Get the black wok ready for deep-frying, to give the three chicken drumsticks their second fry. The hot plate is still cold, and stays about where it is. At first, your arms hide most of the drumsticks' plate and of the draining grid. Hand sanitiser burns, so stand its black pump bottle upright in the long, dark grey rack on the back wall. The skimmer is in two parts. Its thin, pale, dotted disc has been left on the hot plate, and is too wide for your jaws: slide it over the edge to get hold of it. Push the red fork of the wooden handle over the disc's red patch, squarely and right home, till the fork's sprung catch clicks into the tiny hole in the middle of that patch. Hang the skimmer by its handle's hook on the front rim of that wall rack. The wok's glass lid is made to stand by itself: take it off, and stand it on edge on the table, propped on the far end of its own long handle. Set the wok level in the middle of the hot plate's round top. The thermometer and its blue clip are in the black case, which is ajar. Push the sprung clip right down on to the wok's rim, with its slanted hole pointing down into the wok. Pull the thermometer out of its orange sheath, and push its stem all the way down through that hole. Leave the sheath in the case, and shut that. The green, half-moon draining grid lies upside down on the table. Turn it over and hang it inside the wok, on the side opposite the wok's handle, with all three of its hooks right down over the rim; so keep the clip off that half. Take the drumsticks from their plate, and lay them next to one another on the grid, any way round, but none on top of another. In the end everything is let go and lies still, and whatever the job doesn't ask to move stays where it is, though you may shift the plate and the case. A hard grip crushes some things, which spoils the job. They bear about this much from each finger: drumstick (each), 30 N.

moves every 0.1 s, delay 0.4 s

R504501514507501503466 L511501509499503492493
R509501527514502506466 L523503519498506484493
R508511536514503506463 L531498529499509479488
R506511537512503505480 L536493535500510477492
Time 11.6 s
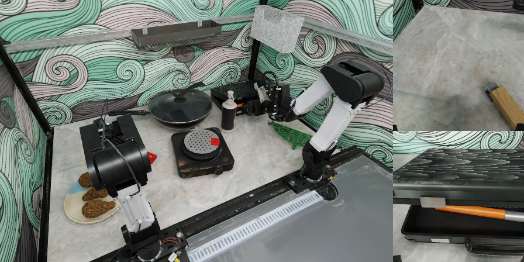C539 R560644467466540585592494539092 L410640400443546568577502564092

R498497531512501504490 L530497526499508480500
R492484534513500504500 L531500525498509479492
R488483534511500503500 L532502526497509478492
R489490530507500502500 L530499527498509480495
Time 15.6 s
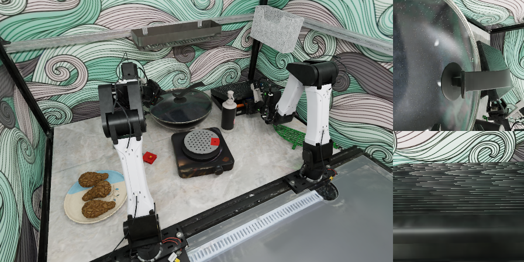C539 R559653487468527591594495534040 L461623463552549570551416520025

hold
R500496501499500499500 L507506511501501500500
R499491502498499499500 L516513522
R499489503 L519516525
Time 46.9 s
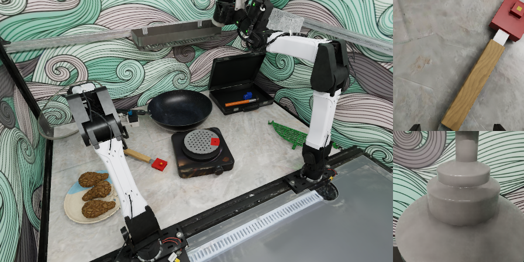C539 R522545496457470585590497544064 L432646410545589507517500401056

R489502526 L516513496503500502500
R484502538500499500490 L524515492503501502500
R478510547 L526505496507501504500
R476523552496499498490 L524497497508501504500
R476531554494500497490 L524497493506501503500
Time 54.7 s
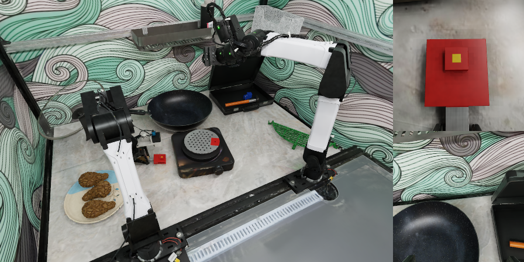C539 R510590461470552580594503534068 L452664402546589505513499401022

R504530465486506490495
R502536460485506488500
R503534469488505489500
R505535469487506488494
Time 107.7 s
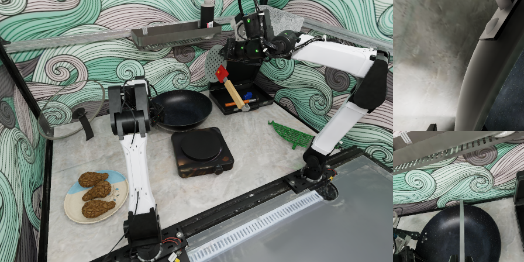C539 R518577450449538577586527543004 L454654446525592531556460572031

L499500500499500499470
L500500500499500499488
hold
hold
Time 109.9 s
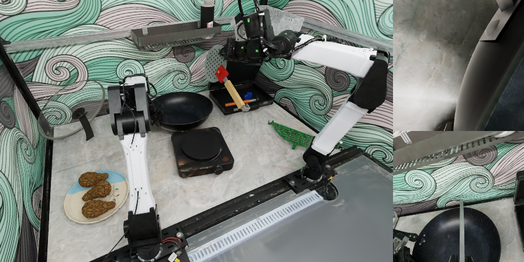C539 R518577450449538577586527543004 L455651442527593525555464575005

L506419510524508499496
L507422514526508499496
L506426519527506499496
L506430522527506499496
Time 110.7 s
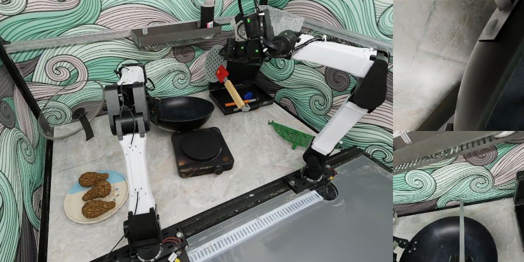C539 R518577450449538577586527543004 L455642433528595512557473578005

L515445489522509496496
L518463480516510496496
L518481477512510496496
L516493478509509496496
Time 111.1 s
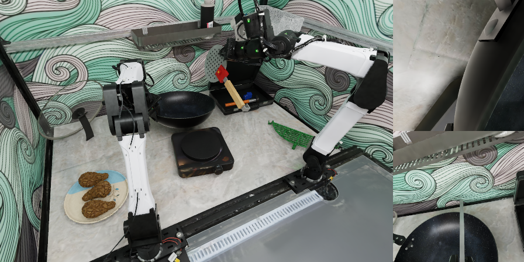C539 R518577450449538577586527543004 L455635433528594518561468573005

L517493475508509496496
L518488476510510496496
L519484479512509495496
L520482476513510495496
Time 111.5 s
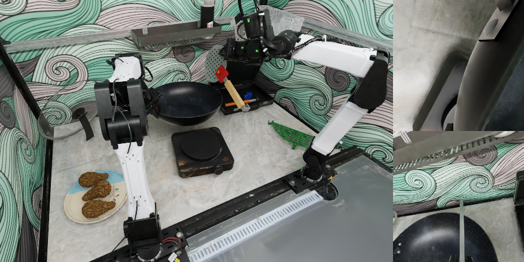C539 R518577450449538577586527543004 L459626423531592523567462564005

L520484478512509494496
L520488479511509494496
L518490488510507493496
L517492491508505493496
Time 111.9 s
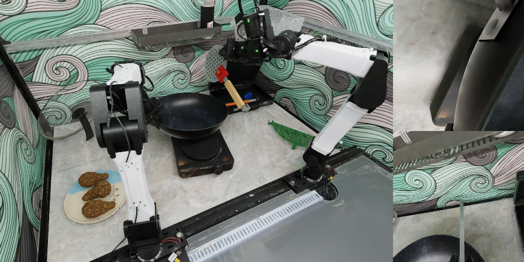C539 R518577450449538577586527543004 L462628410532593517572465560005

L517493494508504493496
L517493493507504493496
L517493493507504493496
L517492496507503493496
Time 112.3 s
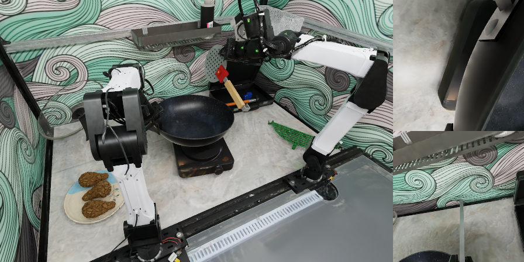C539 R518577450449538577586527543004 L464626402533593518576463553005

L517493496507503492496
L517494496506503492496
L518495496506503492496
L518495497506503492496
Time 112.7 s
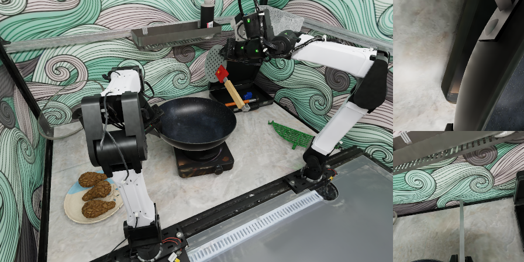C539 R518577450449538577586527543004 L465626397533593517578463551005

L517494499506502492496
L516494502506502492496
L515494504506501492496
L515494505505501492496
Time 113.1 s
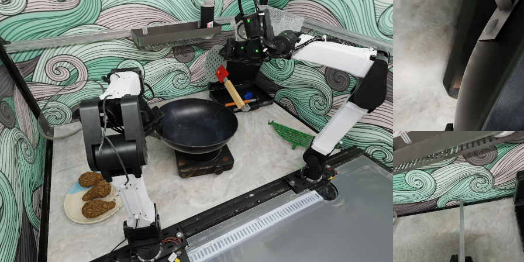C539 R518577450449538577586527543004 L466626395533593517579463549005

L515494505505501492496
L515494505505501492496
L514495505505501492496
L512495505504501493496
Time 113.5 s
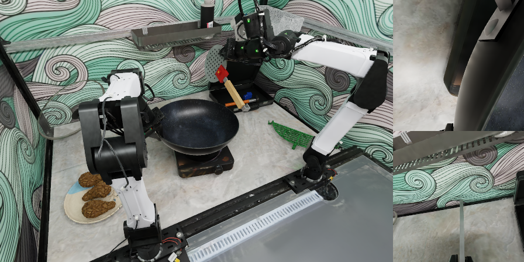C539 R518577450449538577586527543004 L466626394533593517579463549005

L508496505504500495496
L504497505502499497496
L502499503
hold
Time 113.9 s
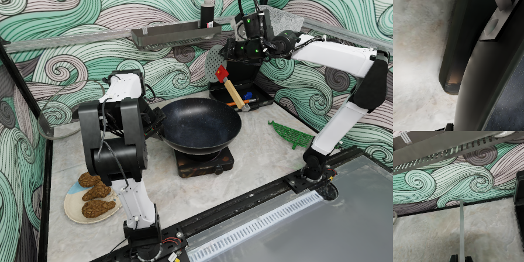C539 R518577450449538577586527543004 L469625394537591519578458547005

hold
hold
hold
L499509502501500501496
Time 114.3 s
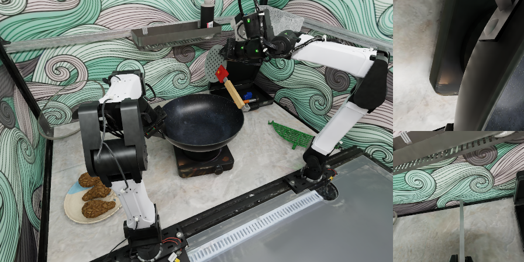C539 R518577450449538577586527543004 L470625395540589521577455546005

L498516503502500502496
L498516503
L498515501
L497512501
L497510502
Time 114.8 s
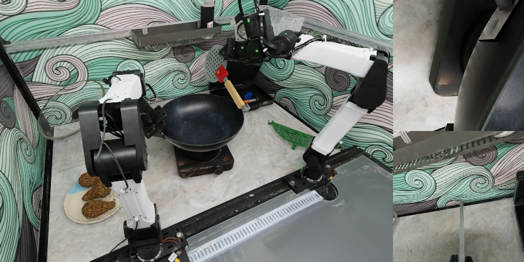C539 R518577450449538577586527543004 L470626395540589521576455546005

L497510501
L496508501501500502496
L496508501
L496508500500500502496
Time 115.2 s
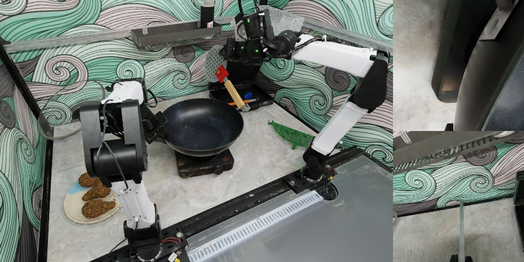C539 R518577450449538577586527543004 L470631395540589521576455546005

L496509498
L496510497499500502496
L496509497
L496506498
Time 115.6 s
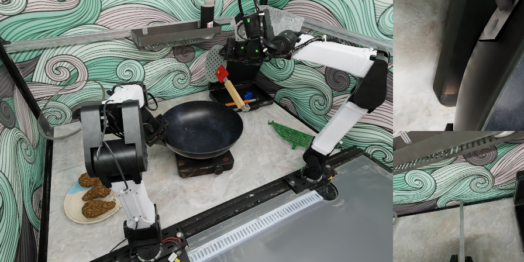C539 R518577450449538577586527543004 L470634395540589521576455546005

L496505499
L496505498
L496505498
L496504498498500503496
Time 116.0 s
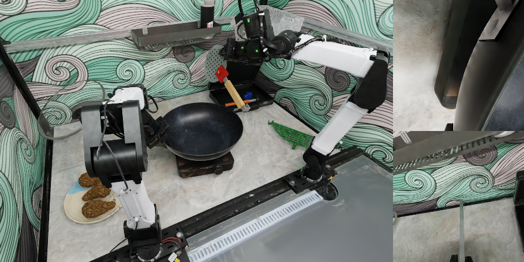C539 R518577450449538577586527543004 L470635394540589521576455546005

L496504497498500503496
L496504497498500502496
L496504497498500502496
L496504498
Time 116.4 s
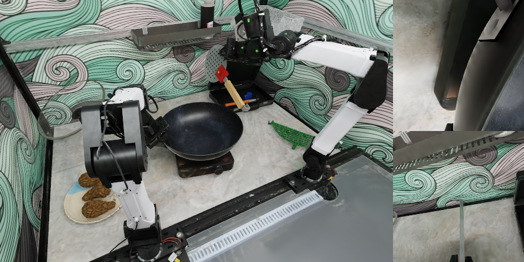C539 R518577450449538577586527543004 L470635395540589522576455546005

L497504497
L497504497
L497504497
L498504497
L498504497
L498504497
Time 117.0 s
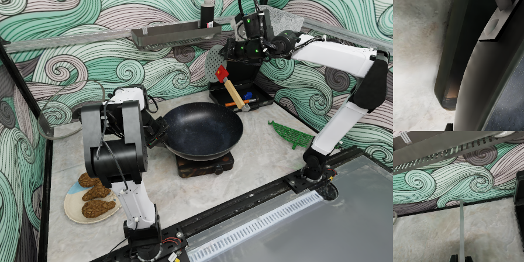C539 R518577450449538577586527543004 L470635395540589522577455545005

L498504497
L498503498
L498503497
L498503498
L498503498498499502530
L498503498498499502530
L498503497498499501521
L498504495497499501500
L498504495497499501500
L499503495497499501500
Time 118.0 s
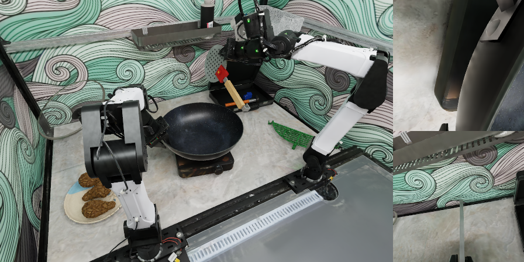C539 R518577450449538577586527543004 L470635396540589523577454544034

L494490492497499501500
L489476489
L485462488
L486464491
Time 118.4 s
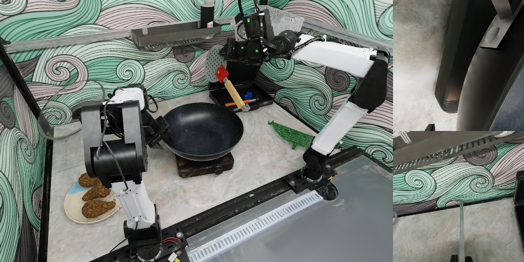C539 R518577450449538577586527543004 L470635396539589523577455545034

L496471493504503508500
L505479494506506515500
R495507494499494493496 L513482500510507520500
R489514488499489486496 L517482507514507522500
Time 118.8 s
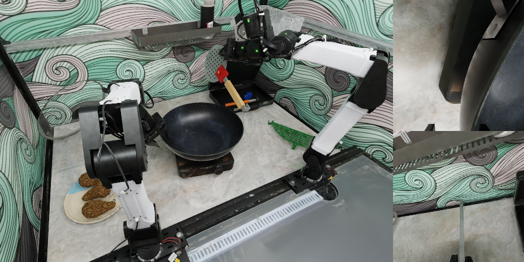C539 R518577450449538577586527543004 L466629394538590522577456547034

R484520482499484481496 L518485511516506523500
R482520479499480478496 L517488514517506523500
R481518474499478478496 L518492513516505523500
R480516472499476478496 L518491514517505523500
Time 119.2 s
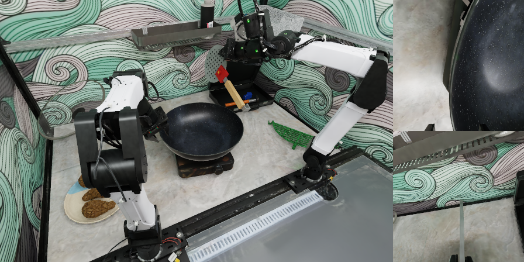C539 R518578450449539577586525544004 L469622392527593526585464538034

R482517469499475478496 L519489515518505523500
R483519468499475478496 L518487515519505523500
R486521467499474478496 L518486516519504523505
R487521466498474478496 L518486515520504523505
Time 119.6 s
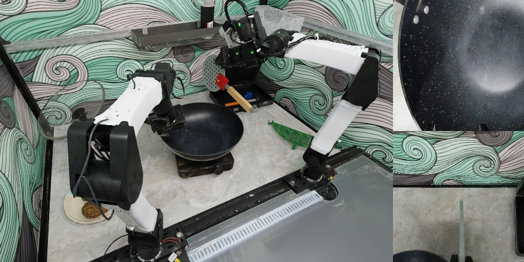C539 R513586445447552567581508558004 L480618393509592538596482520034

R489521465498473479496 L519486516519505522500
R491521463498473479496 L519488516519505523500
R493521461497472479496 L520489517518505523500
R495521460496471480496 L522489516518506524500
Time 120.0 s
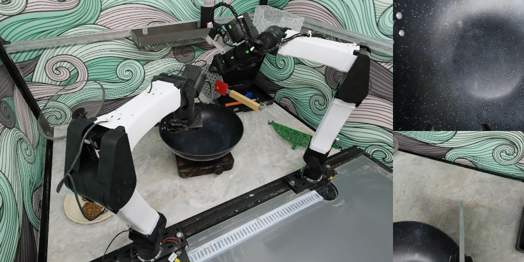C539 R509591438445563554567494574004 L490614395495585553600501507038

R497521459496471481496 L523488515518506524500
R500521458495472481496 L523486514519507524500
R502521457495472481496 L524485514519507523500
R503519457494471482496 L525485514519507523500
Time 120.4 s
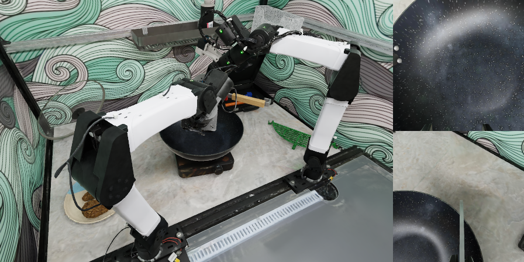C539 R507596432445572543549486586004 L498611396486575565598518500038

R503518459494473484496 L527485514519507523500
R503516461494475485496 L528486513518507523500
R505511469495482489496 L528486511518507523505
R507508476496488492496 L528486510518507523505
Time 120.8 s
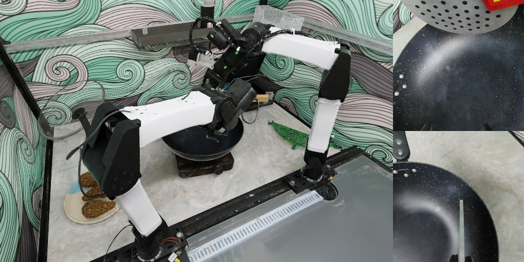C539 R505600424449581528525482595004 L508608398479560577592539494038

R510505482496492494496 L529487509517507522500
R509503486496494495496 L530487509517507522500
R509503486496495495496 L527487508515506518500
R508503487496495495496 L523488507513505514500
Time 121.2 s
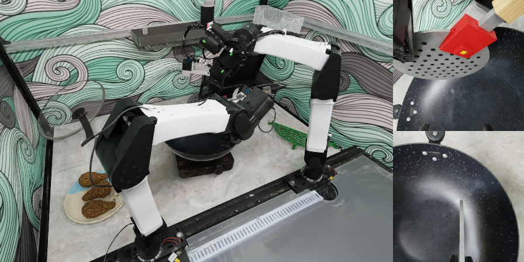C539 R504604417453586517504483598004 L518605400477541588579561492043

R507502489497496496496 L520487506512504511500
R505502491498497497496 L519488505511504510500
R503503494498499498496 L519490504511504510500
R502503497 L519491503510504510500
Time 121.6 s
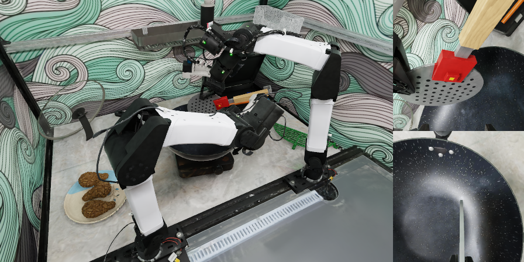C539 R505604416453587515501484599004 L526604401479527594566575493043

L519490503510504510500
L519489503510504509500
L514491502508503505500
L513492501508503504500
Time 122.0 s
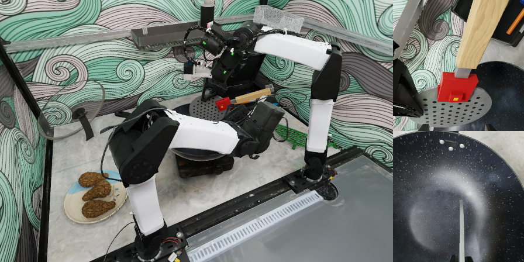C539 R507604413456589511498486599004 L532602402482515597555584497043

L512492501507504504500
L514494501507504505500
L512497500505504503500
L512499500505504503500
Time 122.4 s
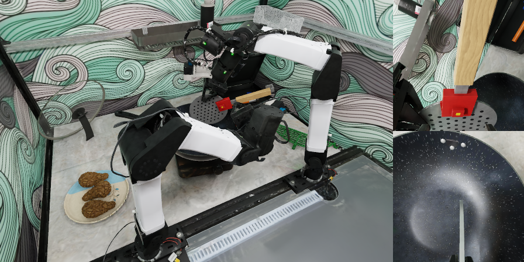C539 R507604413456589511498486599004 L535600403484507598547588501043

L513502500504504503500
L514504500504504504500
L513505500503504504500
L510503499503504502500
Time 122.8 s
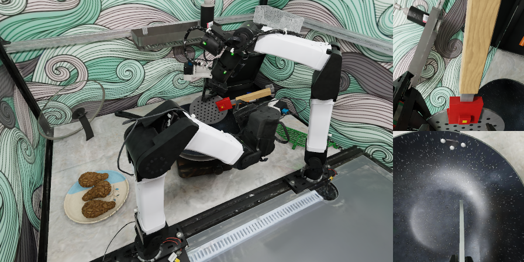C539 R507604413456589511498486599004 L537599403485501599542591505043

L508501499502503500500
L507501499502503499500
L507502499501503499500
L507503499501503499500
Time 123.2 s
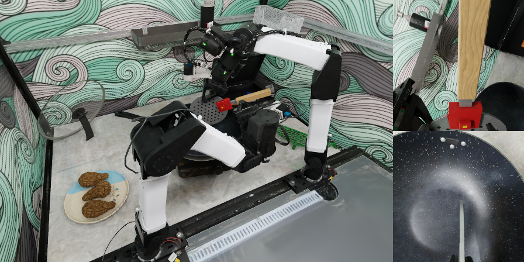C539 R507604413456589511498486599004 L539600403487499599538592506043

L506503499
L504503499
L502502500
hold
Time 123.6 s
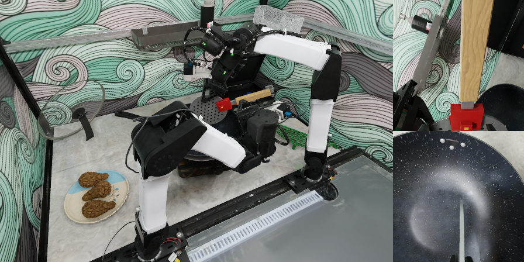C539 R507604413456589511498486599004 L540599403488498599538592507043

hold
hold
hold
L499504512500500501500
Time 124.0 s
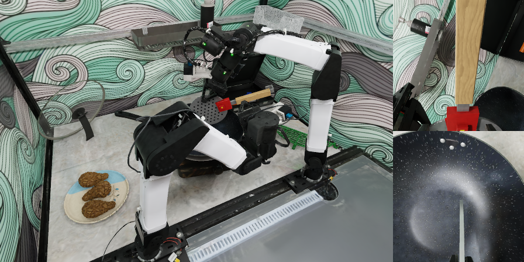C539 R507604413456589511498486599004 L541600403489497599539592506043

L498508522500500502500
L498507521
L497501517
L499492508
L501489513502500498500
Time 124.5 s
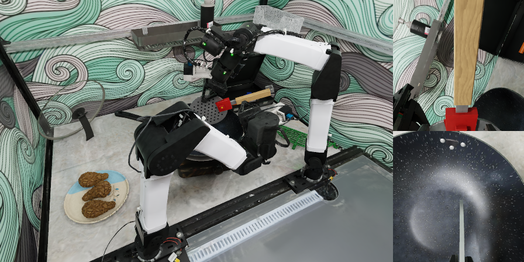C539 R507604413456589511498486599004 L542601404490498600538592506043

L500489519
L500489523502500498500
L498492518
L498493515
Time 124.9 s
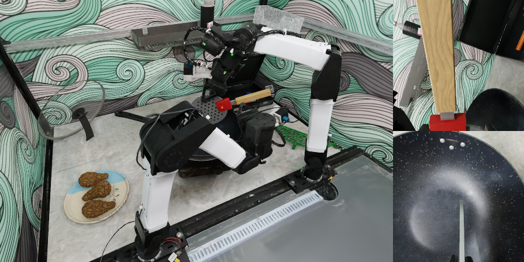C539 R507604414456589511498486599004 L541605407491499600535594504043

L498492513
L497491515
L496492515
L496493515500498499500
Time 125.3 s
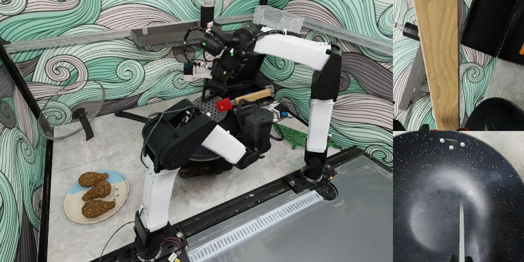C539 R507604414456589512498486599004 L541604412492498600536593505043

L497495514
L497495512
L497496510
L497495508
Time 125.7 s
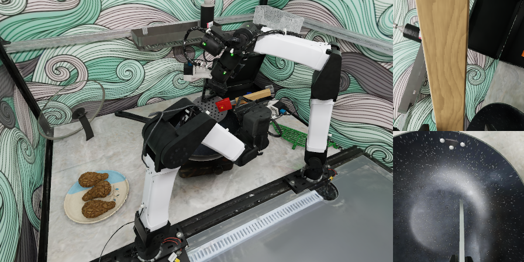C539 R507604414456589512498486599004 L541603415492497600536593506043

L497495507
L497495506
L497495506
L497495506
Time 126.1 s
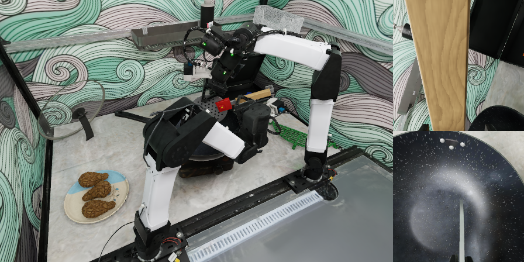C539 R507604414456589512498486599004 L541603417491497600535593505043

L497495505
L499497503
hold
hold
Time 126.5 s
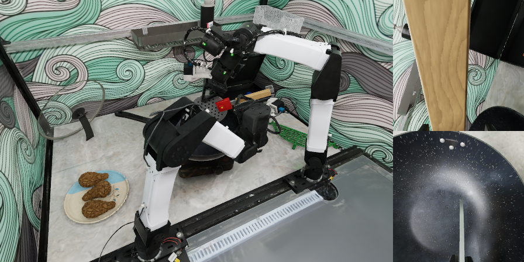C539 R507604414456589512498486599004 L541602417491497600536593506043

hold
L500500500501499500460
L500500500501499500460
L499500499501499500479
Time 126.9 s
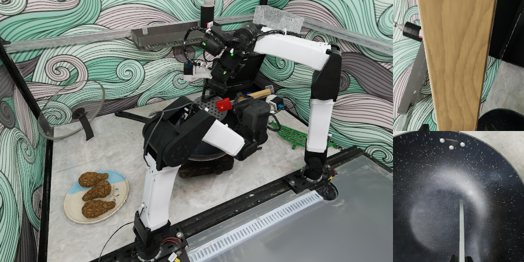C539 R507604414456589512498486599004 L540601418490497599537593506043

L499499499500500500479
L499500499500500501479
hold
hold
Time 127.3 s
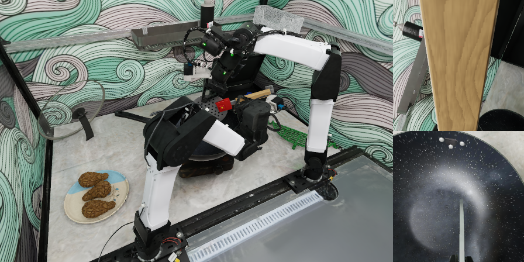C539 R507605414456589512498486599004 L540602419490497599537593506022

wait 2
R500499500500499500522
R500499500500499500522
R500499500500499500517
hold
L500498499
L500497499
R509487500 L500498500
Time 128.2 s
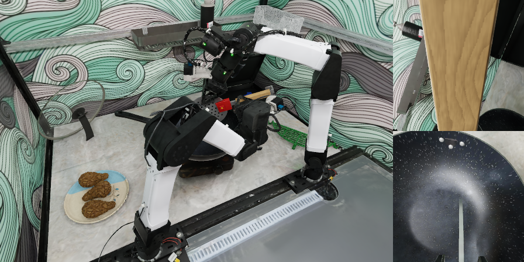C539 R507604414456589512498486599025 L540602418490497599537593506022

R518476499500500498500 L500498500
R526468498 L500498500
R534486506498501494500 L500498500
R541509515497502489500 L500498500
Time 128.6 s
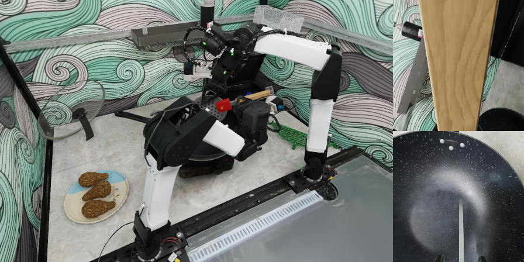C539 R507604414455589512498486599025 L540602418490498599536593506022

R543526520496503486500 L500498500
R541535520496503485500 L500498500
R538537519496502486500 L500498500
R538535519496502487500 L500498500
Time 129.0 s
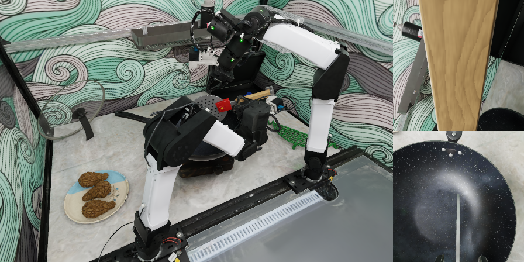C539 R513593415453587513499484599025 L540602418490498599536593506022

R527525513497501491500 L500498500
R527524512497501491500 L500498500
R529526514497502490500 L500498500
R535530518496503489500 L500498500
